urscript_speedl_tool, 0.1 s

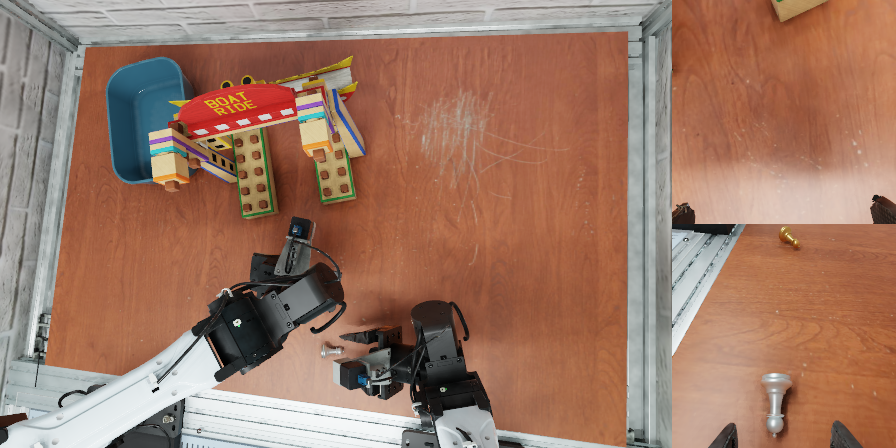R -89 654 -159, -90 44 -1, -1 -1 100, 51. L -162 639 -11, 1 92 39, 97 8 -22, 93. Camera 696, -16 98 10, 99 17 0

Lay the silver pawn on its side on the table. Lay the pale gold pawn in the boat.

speedl(in_tool([0.000, 0.000, 0.000, 0.00, 0.00, 0.00]), a=5) # right
rq_move(114) # right
speedl(in_tool([-0.124, -0.051, -0.027, -0.06, -0.35, 0.37]), a=5) # left
rq_move(1) # left
